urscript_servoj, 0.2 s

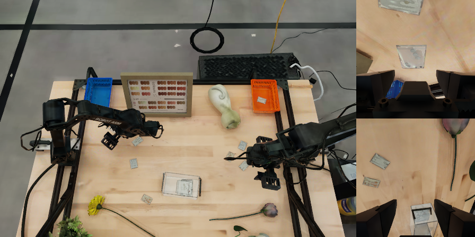R joints 17 58 48 -61 -6 24, -78 -267 156, -19 27 -94, -98 6 21, 49. L joints 15 110 59 -65 -28 -136, 124 267 40, 35 48 -80, -81 59 0, 67. Camera -275 -10 1047, 40 2 -91, 1 -100 -1
servoj([0.3013, 1.0064, 0.8325, -1.0578, -0.1123, 0.4132]) # right
rq_move(98) # right
servoj([0.2692, 1.9254, 1.0288, -1.1267, -0.4854, -2.3800]) # left
rq_move(41) # left

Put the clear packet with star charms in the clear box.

servoj([0.3205, 0.9557, 0.8173, -1.0845, -0.0951, 0.4940]) # right
rq_move(100) # right
servoj([0.2778, 1.9593, 1.0370, -1.1157, -0.4940, -2.3820]) # left
